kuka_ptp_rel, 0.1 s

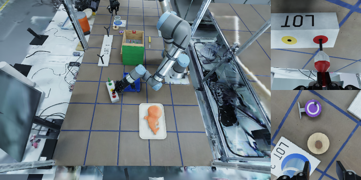R joints 78 -62 75 -106 -90 -136, 704 -390 190, 1 0 -100, 83 56 1, 46. L joints -47 -115 -123 17 74 -165, 611 665 139, 71 29 -64, -37 93 1, 8. Camera 455 1131 1014, -2 -48 -87, -100 -1 3

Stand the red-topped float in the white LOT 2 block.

R: GRIP(46.0)
L: PTP_REL {A1 0.00, A2 -0.09, A3 -0.05, A4 0.15, A5 0.00, A6 0.00}
L: GRIP(0.1)
